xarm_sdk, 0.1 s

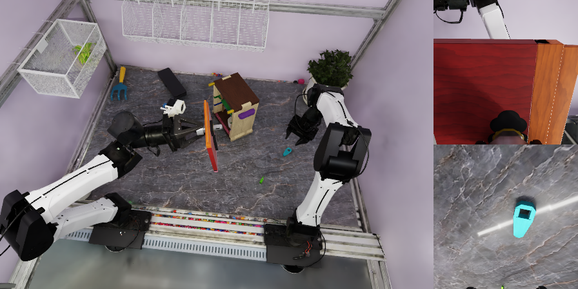R 350 -301 98, -9 20 -97, -50 -86 -13, 38. L 192 39 350, 18 -97 14, -2 14 99, 28. Camera -160 -30 888, 50 3 -87, 10 -100 2
right.set_servo_cartesian([350.5, -301.2, 98.1, -172.4, 10.4, -28.7])
right.set_gripper_position(366)
left.set_servo_cartesian([192.3, 39.0, 349.8, 82.2, 0.5, 10.2])
left.set_gripper_position(264)

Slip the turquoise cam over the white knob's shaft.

right.set_servo_cartesian([351.2, -314.6, 87.7, -177.9, 14.2, -34.9])
right.set_gripper_position(361)
left.set_servo_cartesian([192.3, 39.0, 350.0, 82.1, 0.4, 10.2])
left.set_gripper_position(0)
